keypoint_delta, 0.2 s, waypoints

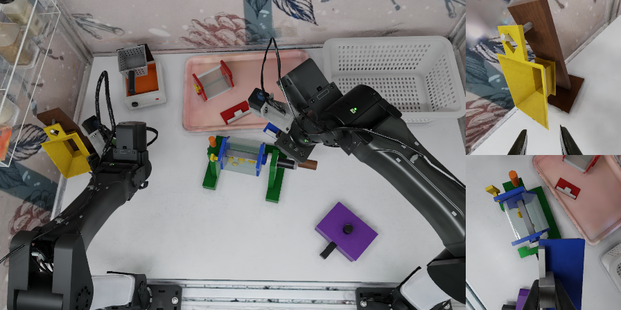R 54 643 317, -32 90 30, 55 -8 83, 14. L -404 763 346, -78 47 41, 59 34 74, 31. Camera 905, -8 91 40, 100 8 0

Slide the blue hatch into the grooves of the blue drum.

R473491480505500505487502484 L500500500503501503497498497
